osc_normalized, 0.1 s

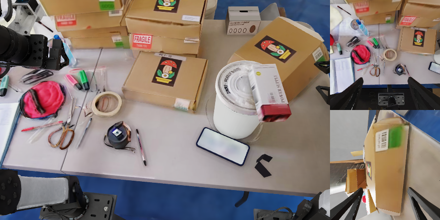R 466 -426 82, 77 42 -48, -34 -38 -86, 95. L 278 344 322, 48 0 -88, -1 -100 0, 95. Camera -75 0 718, 51 10 -86, 10 -99 -6

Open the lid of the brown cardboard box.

[-0.003, 0.002, 0.000, 0.000, 0.000, 0.000, -1.00, 0.000, 0.000, 0.000, 0.000, 0.000, 0.000, -1.00]
